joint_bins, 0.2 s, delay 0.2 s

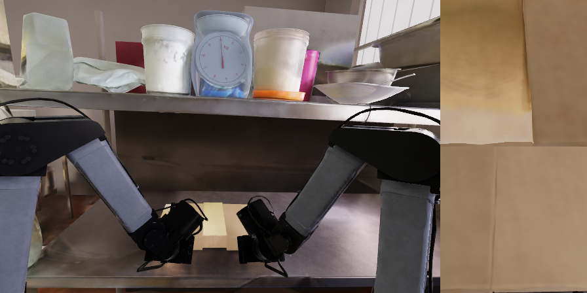R joints 42 96 29 18 33 27, 310 -150 17, 77 -4 -64, 0 -100 6, 76. L joints -51 102 39 8 -38 -37, 309 100 18, 77 4 -64, -1 -100 -7, 76. Camera -235 0 441, 98 -5 -20, -4 -100 4

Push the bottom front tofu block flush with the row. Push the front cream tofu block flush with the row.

125 132 133 131 126 126 212 129 130 131 128 129 128 212
